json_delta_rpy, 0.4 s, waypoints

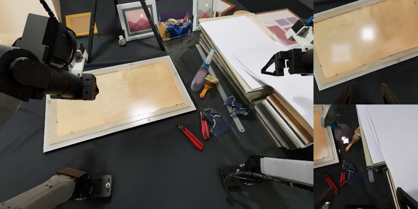R 279 -350 312, 44 2 -90, 1 -100 -2, 93. L 256 244 267, 45 -6 -89, -8 -100 2, 46. Camera -2 71 635, 48 -8 -88, -7 -100 5

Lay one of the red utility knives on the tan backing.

{"left": {"position": {"x": -22.0, "y": -148.5, "z": -64.8}, "rotation": {"roll": -1.0, "pitch": -4.0, "yaw": 3.6}, "grip": 0.49}}
